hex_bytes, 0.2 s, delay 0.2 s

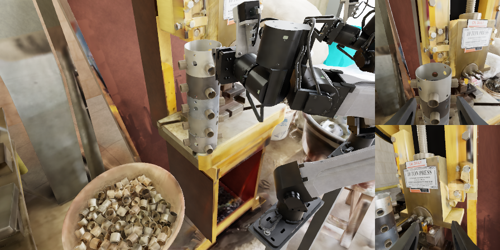R 370 192 783, -85 -28 43, 43 7 90, 44. L 80 183 523, -28 -4 96, 96 1 28, 55. Camera 568, -3 59 80, 100 5 0

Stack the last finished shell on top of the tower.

8008008008008008008448008008008027F67E2648
